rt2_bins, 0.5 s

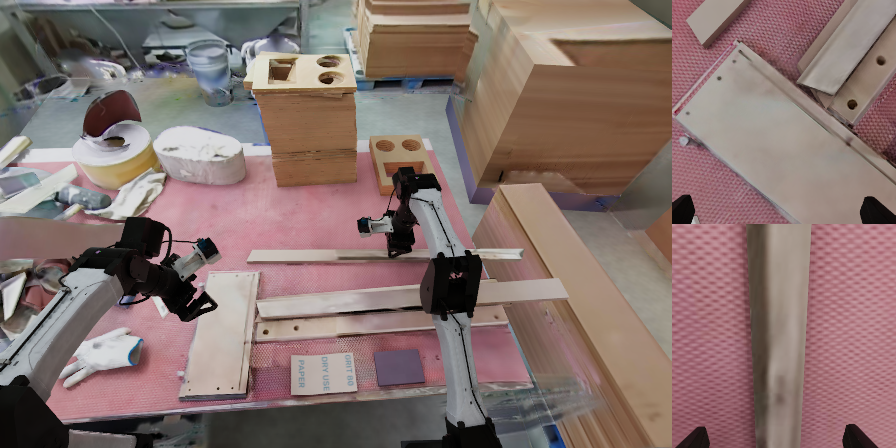R 511 -235 74, 8 16 -98, 100 0 8, 73. L 314 226 166, 30 -38 -88, -77 -64 2, 95. Camera -83 -40 858, 65 -4 -76, -3 -100 3

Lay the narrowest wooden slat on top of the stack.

0 129 128 129 127 128 128 62 128 128 128 128 128 128 1
